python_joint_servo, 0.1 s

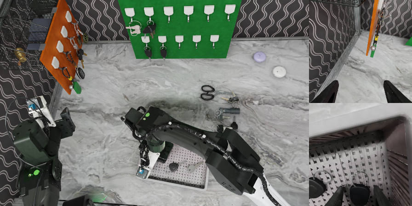R joints 60 139 116 -70 -13 -100, 204 103 18, -23 7 -97, 37 93 -2, 44. L joints 20 42 33 -16 4 0, 280 402 222, 86 29 -43, 32 -95 1, 67. Camera -3 -1 868, 44 13 -89, 7 -99 -11
right.servo_j([1.043, 2.427, 2.020, -1.218, -0.220, -1.743])
right.gripper.move(0.044)
left.servo_j([0.354, 0.742, 0.572, -0.273, 0.064, 0.005])
left.gripper.move(0.067)

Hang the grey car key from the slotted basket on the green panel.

right.servo_j([1.042, 2.433, 2.010, -1.206, -0.196, -1.733])
right.gripper.move(0.039)
left.servo_j([0.349, 0.727, 0.555, -0.270, 0.062, 0.015])
